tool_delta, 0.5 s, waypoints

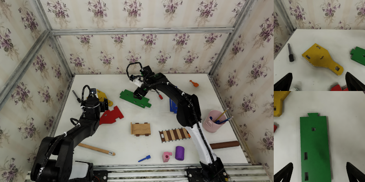R 14 787 651, -43 85 31, 52 -4 85, 94. L -246 728 536, -18 39 90, 98 6 17, 94. Camera 875, 0 77 64, 100 0 0

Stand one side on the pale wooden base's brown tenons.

R493488521508496496500
